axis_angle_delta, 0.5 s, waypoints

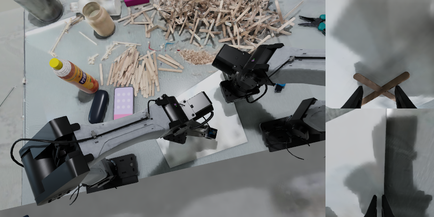R 144 -154 17, -3 14 -99, 4 -99 -14, 8. L 80 40 20, -1 1 -100, -88 47 1, 48. Camera -3 3 705, 23 11 -97, -22 -96 -16

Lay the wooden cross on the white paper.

right position: -0.1 0.0 0.0; rotation: -0.66 0.75 0.00 0.2; gripper: 0.1
left position: 0.4 0.7 3.4; rotation: 0.26 -0.60 0.76 1.1; gripper: 4.8
